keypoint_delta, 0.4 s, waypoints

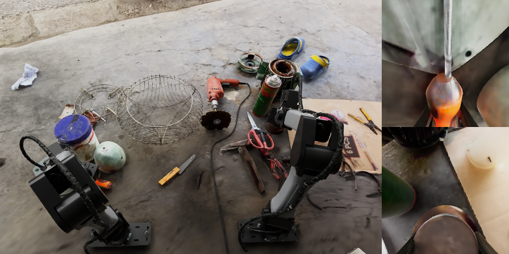R 403 799 598, 26 80 55, 91 0 -42, 62. L -346 844 327, 9 98 19, 29 -21 93, 29. Camera 861, 2 82 57, 100 -2 0

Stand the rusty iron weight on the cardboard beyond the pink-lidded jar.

R501479506540488497467489531 L505475493497508462513495516
